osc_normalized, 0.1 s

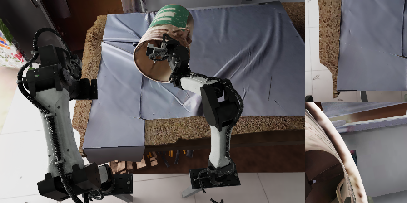R 586 -59 291, 96 22 15, -13 -14 98, 16. L 274 276 312, 47 -1 -88, 0 -100 1, 94. Camera -117 46 853, 53 -4 -85, -7 -100 0

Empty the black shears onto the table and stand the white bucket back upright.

[-0.039, 0.016, 0.000, -0.015, -0.032, 0.009, 1.00, 0.000, 0.000, 0.000, 0.000, 0.000, 0.000, -1.00]
